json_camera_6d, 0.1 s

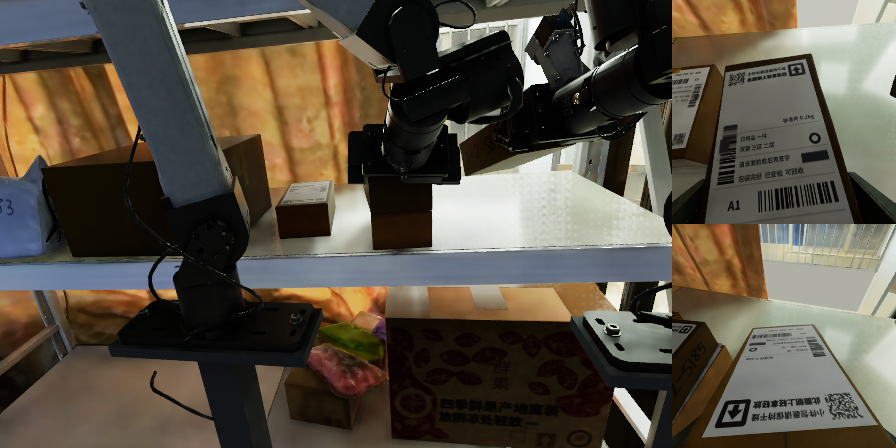R 258 -125 519, -12 5 99, 98 -13 12, 82. L 87 -68 540, 5 24 97, 100 1 -5, 91. Camera 236, -9 -93 -35
{"right": {"position": [0.258, -0.125, 0.519], "rotation": [-0.137, -0.990, 0.034, 0.984, -0.132, 0.122], "gripper": 0.082}, "left": {"position": [0.087, -0.068, 0.540], "rotation": [0.021, -0.970, 0.243, 0.999, 0.009, -0.051], "gripper": 0.091}}

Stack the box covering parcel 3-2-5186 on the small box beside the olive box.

{"right": {"position": [0.258, -0.126, 0.518], "rotation": [-0.138, -0.990, 0.026, 0.984, -0.134, 0.120], "gripper": 0.041}, "left": {"position": [0.086, -0.061, 0.544], "rotation": [-0.058, -0.963, 0.264, 0.997, -0.067, -0.025], "gripper": 0.092}}
